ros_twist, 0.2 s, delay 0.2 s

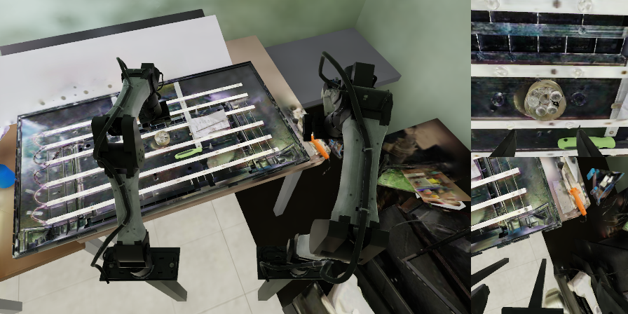R 273 -274 296, 43 0 -90, 2 -100 1, 92. L 461 226 84, 10 0 -99, 34 -94 4, 52. Camera -171 -22 881, 53 -3 -85, -1 -100 2

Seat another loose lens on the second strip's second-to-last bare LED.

right_twist: {linear: {x: 0.000, y: 0.000, z: 0.000}, angular: {x: 0.00, y: 0.00, z: 0.00}}
right_gripper: {position: 0.092}
left_twist: {linear: {x: 0.000, y: 0.019, z: -0.023}, angular: {x: 0.00, y: 0.07, z: 0.04}}
left_gripper: {position: 0.053}
